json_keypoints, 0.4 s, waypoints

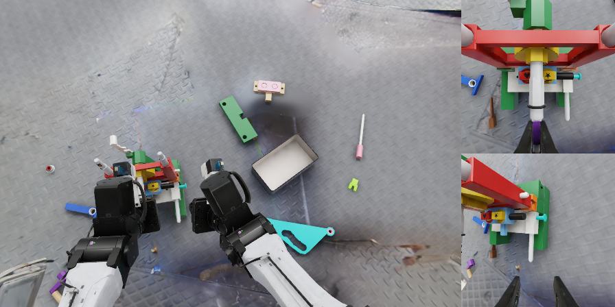R 325 -39 154, 48 37 -80, -6 -89 -45, 36. L 360 88 172, 49 -6 -87, -12 -99 0, 9. Camera 165 -64 875, 34 -10 -93, -29 -96 0
{"right": {"points": [267.9, -83.4, 249.8, 327.0, -13.6, 167.2, 323.5, -63.8, 141.5]}, "left": {"points": [302.0, 95.7, 277.0, 358.6, 73.8, 172.5, 362.1, 102.5, 172.4]}}

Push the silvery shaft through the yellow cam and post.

{"right": {"points": [267.9, -83.4, 249.9, 327.1, -13.5, 167.3, 323.6, -63.7, 141.6]}, "left": {"points": [308.7, 94.3, 277.6, 366.4, 76.7, 173.4, 368.9, 96.5, 173.3]}}
